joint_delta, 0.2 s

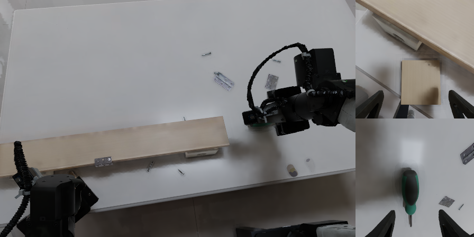R joints -2 88 53 -38 -1 -97, 314 -256 71, 29 1 -96, 95 10 29, 63. L joints -7 37 16 -44 -20 -37, 163 287 48, 44 29 -85, 56 -83 1, 94. Camera 97 58 641, 37 -10 -92, -12 -99 5

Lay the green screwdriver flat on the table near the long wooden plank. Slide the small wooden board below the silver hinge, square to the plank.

R500500500500500500499 L500501500500499498500
